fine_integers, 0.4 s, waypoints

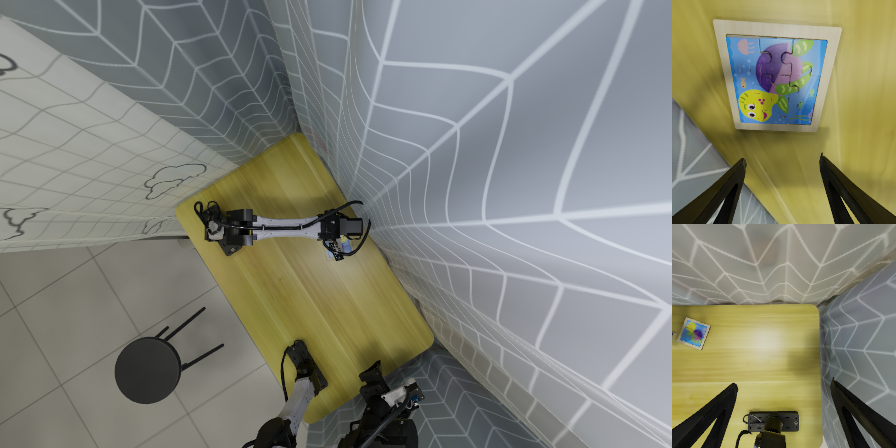R 272 -354 311, 47 -1 -88, -1 -100 1, 92. L 365 84 54, 0 0 -100, -96 29 0, 73. Camera 368 55 1078, 2 3 -100, 84 -54 0
27232,-35361,31125,30376,-57,7588,9180,36511,8399,5434,18747,-25154,-11,7272

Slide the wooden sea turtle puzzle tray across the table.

27236,-35360,31135,30374,-56,7595,9180,37588,9702,1967,18178,-25595,-373,7168
